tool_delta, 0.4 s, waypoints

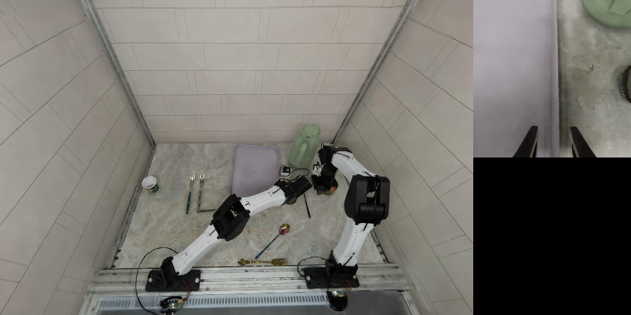R 399 811 469, 0 99 -14, -100 0 0, 0. L 232 837 506, 7 74 67, 100 0 -10, 31. Camera 891, 1 76 65, 100 -1 0

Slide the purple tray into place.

R493501489500495498500 L504498501503503500501
